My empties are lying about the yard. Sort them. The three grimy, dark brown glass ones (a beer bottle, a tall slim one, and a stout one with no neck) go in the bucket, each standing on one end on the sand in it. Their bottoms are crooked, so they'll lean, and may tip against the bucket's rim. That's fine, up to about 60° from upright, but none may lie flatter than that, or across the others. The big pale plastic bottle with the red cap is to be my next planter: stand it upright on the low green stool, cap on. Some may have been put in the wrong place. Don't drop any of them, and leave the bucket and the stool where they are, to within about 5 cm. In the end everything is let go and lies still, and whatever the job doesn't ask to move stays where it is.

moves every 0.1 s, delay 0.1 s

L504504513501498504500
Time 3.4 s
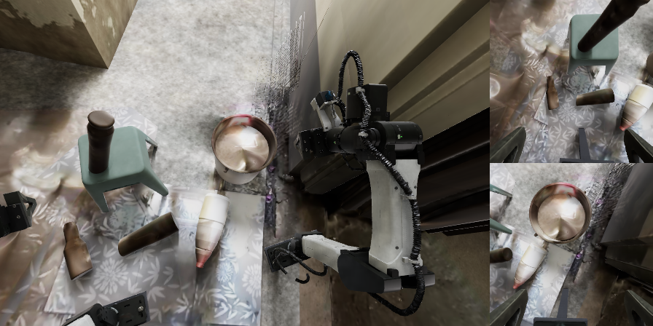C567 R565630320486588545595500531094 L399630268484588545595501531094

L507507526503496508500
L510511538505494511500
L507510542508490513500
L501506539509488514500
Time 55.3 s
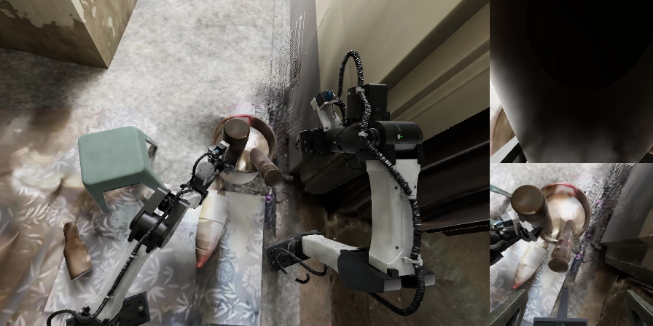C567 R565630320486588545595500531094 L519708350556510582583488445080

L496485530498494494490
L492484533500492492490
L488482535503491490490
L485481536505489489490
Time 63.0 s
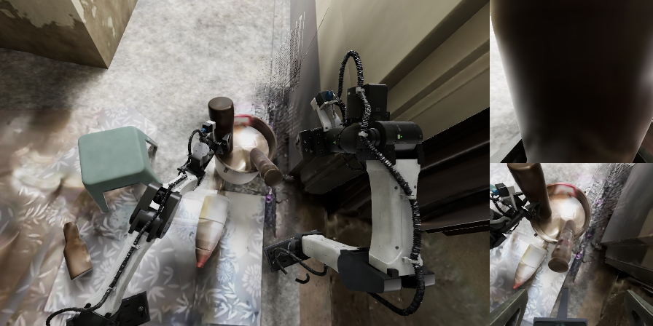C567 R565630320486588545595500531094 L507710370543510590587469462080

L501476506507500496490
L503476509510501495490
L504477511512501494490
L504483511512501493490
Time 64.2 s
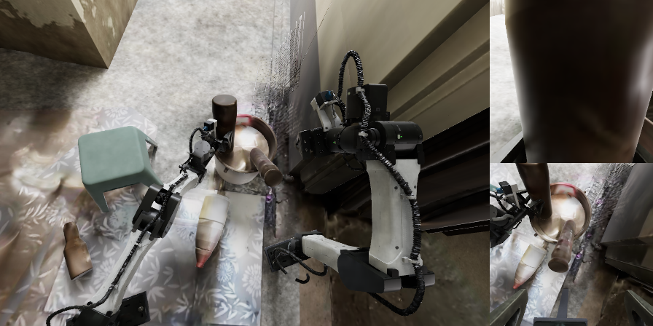C567 R565630320486588545595500531094 L509710374546506589585469458080

L499498499507500495490
L499498498507499496490
L499499498506499496490
L498499498506499496490
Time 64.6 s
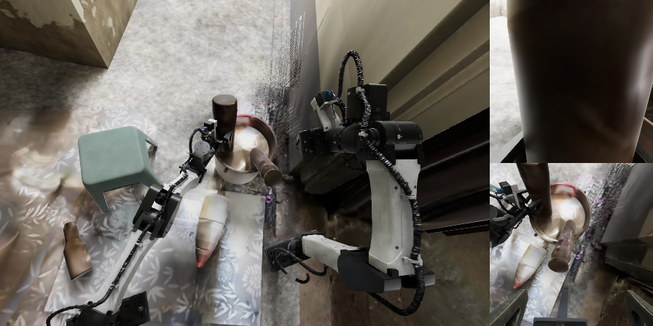C567 R565630320486588545595500531094 L509710374546505589585469458080

L497499499506499496490
L497498499505499496490
L498498499504499497490
L499497499503499497490
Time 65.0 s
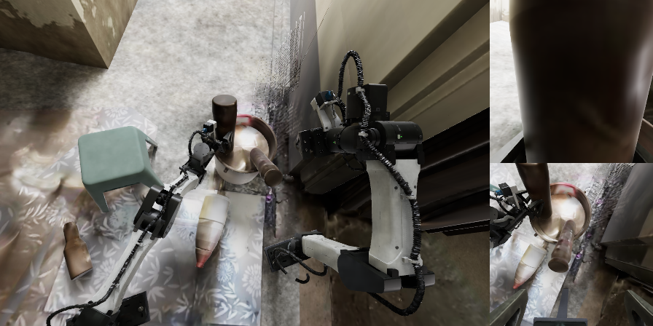C567 R565630320486588545595500531094 L509710374546501589585469457080

L499498499503499497490
L498498500502499498490
L498498501
L498498501
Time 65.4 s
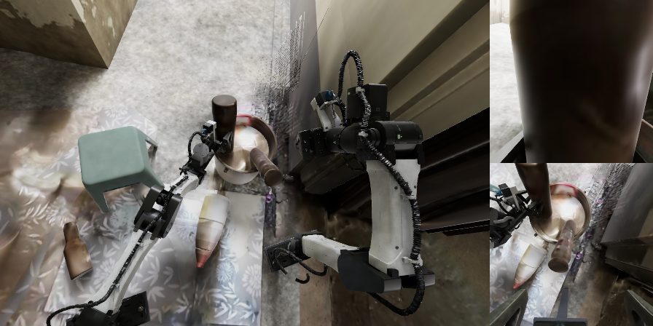C567 R565630320486588545595500531094 L509710373546499589584469456080

L499498500
L499498500
L499499500
L497505498498500500490
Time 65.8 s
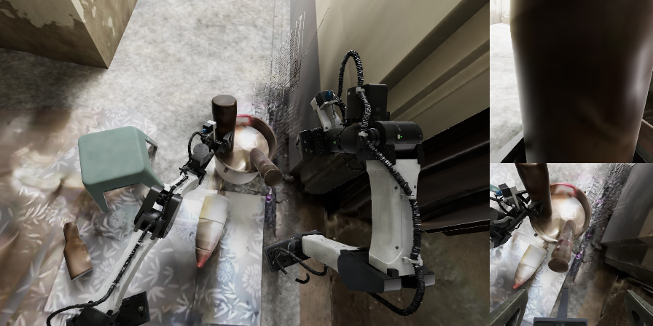C567 R565630320486588545595500531094 L509710373546499589584469456080

L496510495496501502490
L497511494496501502490
L498510491495501502490
L497512490493502504490
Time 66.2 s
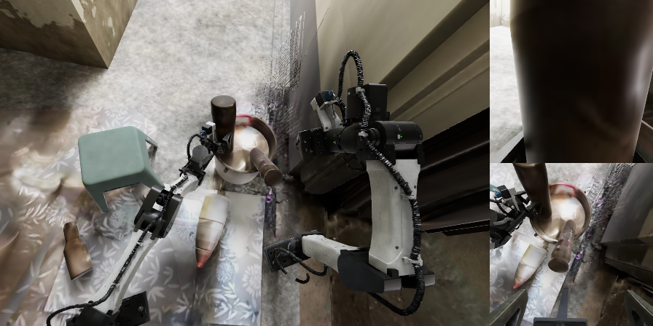C567 R565630320486588545595500531094 L508710372546496589584469455080

L497513490492502504490
L497513490493502504490
L497514491493502504490
L497514491493501504490
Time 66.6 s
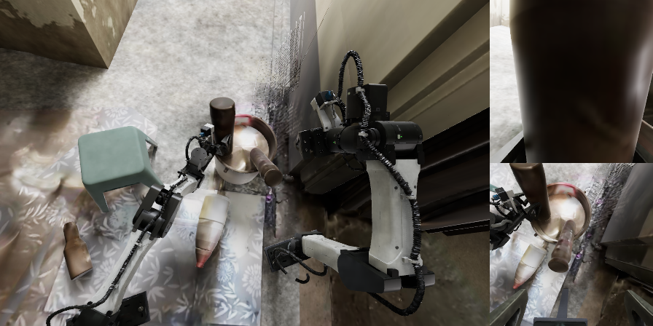C567 R565630320486588545595500531094 L507710370546496589584468455080

L497516491493501504490
L497516492493501504490
L497516493493501504490
L498516495492501505490
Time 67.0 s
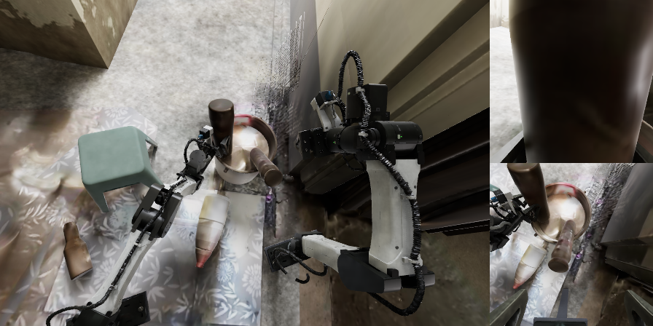C567 R565630320486588545595500531094 L507710368546495589583468455080

L499517496492501505490
L499517497492501505490
L499517497492501505490
L499516497492501505490
L499517497492501505490
L499517497492501505490
L499517497492501505490
L499516497492501505490
L499517497492501505490
L499517497492501505490
L499516497492501505490
L499517497492501505490
L507508497497507507490
L514500497502513510490
L521499493503520515490
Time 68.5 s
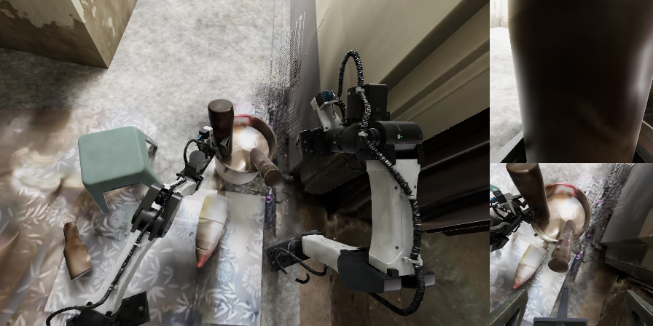C567 R565630320486588545595500531094 L507710368549495587582469453080

L526498490504524518490
L527497486504525520490
L526497483504526521490
L517496483502520517490
